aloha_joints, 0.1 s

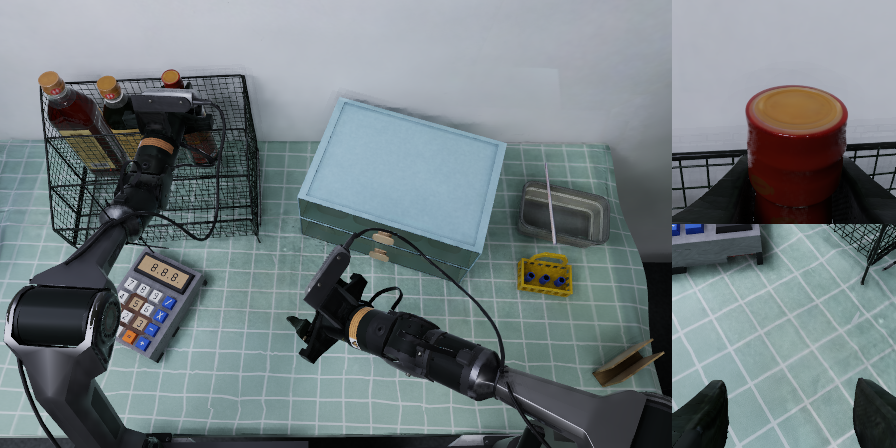R joints 56 82 -49 -11 13 10, 216 37 179, 39 60 -69, 84 -55 0, 52. L joints -3 111 -72 4 -27 -8, 576 265 246, 99 -5 -15, -5 -100 2, 30. Camera -1 1 937, 43 -1 -90, 0 -100 1
[-0.060, 1.934, -1.263, 0.076, -0.463, -0.136, 0.30, 0.985, 1.425, -0.848, -0.196, 0.232, 0.179, 0.53]

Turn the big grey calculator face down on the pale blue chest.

[-0.064, 1.939, -1.262, 0.080, -0.442, -0.128, 0.00, 0.984, 1.432, -0.858, -0.185, 0.233, 0.171, 0.54]
